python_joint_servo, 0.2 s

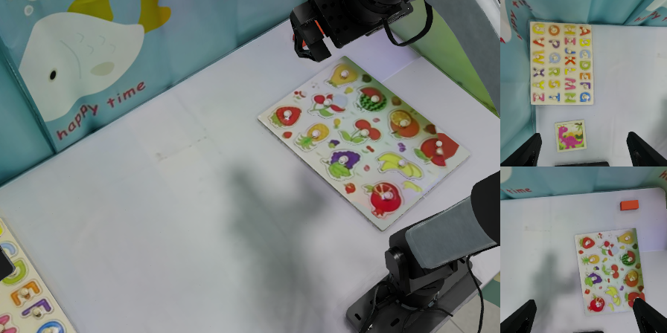R joints -14 76 92 -81 -5 -8, 272 -282 282, 43 -1 -90, -7 -100 -2, 95. L joints 5 73 90 -82 6 4, 266 236 281, 42 -7 -90, -2 -100 7, 86. Camera -74 129 827, 40 -32 -86, -63 -78 0
right.servo_j([-0.240, 1.321, 1.601, -1.415, -0.085, -0.148])
right.gripper.move(0.095)
left.servo_j([0.093, 1.280, 1.569, -1.427, 0.109, 0.069])
left.gripper.move(0.086)

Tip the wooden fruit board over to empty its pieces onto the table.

right.servo_j([-0.272, 1.272, 1.516, -1.379, -0.078, -0.060])
left.servo_j([-0.019, 1.223, 1.468, -1.331, 0.125, -0.100])
left.gripper.move(0.084)
